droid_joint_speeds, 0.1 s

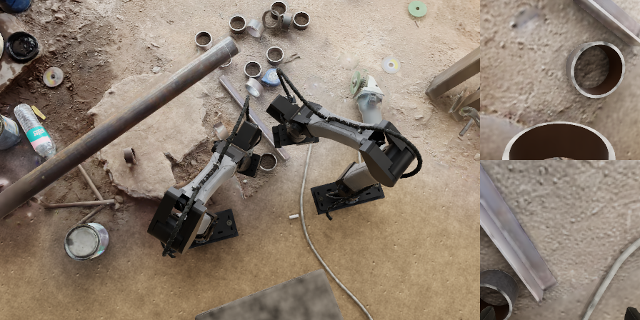R joints 35 81 44 -48 5 41, 197 -110 91, 13 -3 -99, -11 -99 1, 87. L joints -46 73 38 -41 6 -13, 152 48 98, 10 -25 -96, -56 -81 15, 58. Camera -210 167 1445, 27 -7 -96, -25 -97 0

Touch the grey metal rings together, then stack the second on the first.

[-0.43, -0.15, -0.02, -0.09, 0.00, -0.34, 0.06, -0.30, 0.27, 0.11, 0.15, -0.09, -0.22, 0.82]
